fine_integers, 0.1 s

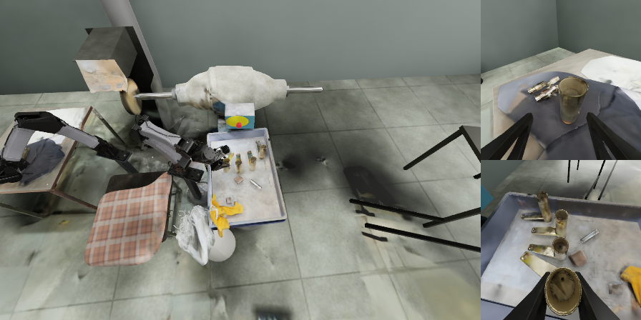R 56 -505 150, 38 -67 -63, -87 -50 0, 38. L -276 579 182, 32 90 -29, 94 -34 -4, 80. Camera -431 -720 1027, 51 14 -85, 27 -96 0
5551,-50468,14993,21679,-12492,10269,3797,-27620,57858,18212,-17161,-11634,-12376,8047

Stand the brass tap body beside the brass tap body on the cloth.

7739,-48308,20273,22466,-10586,11425,0,-28079,55807,18441,-16851,-13012,-11958,9200
